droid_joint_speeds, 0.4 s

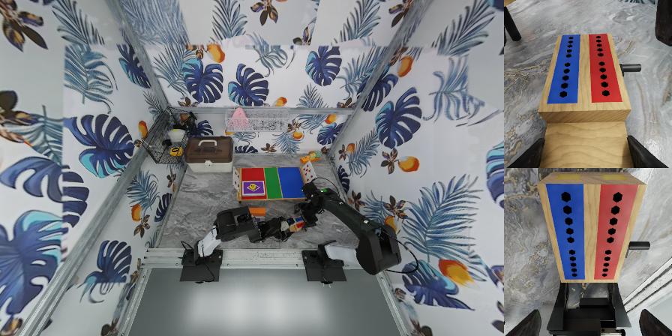R joints 17 74 48 -64 -16 88, 168 -203 96, -10 27 -96, -95 -32 1, 82. L joints -72 123 45 52 0 1, 155 -163 18, 28 -85 -44, -95 -31 -1, 64. Camera -122 62 899, 63 0 -78, 0 -100 1

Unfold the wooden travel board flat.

[-0.03, 0.09, -0.27, 0.52, 0.04, 0.00, 0.11, 0.01, 0.03, 0.01, 0.01, 0.01, -0.02, 0.75]
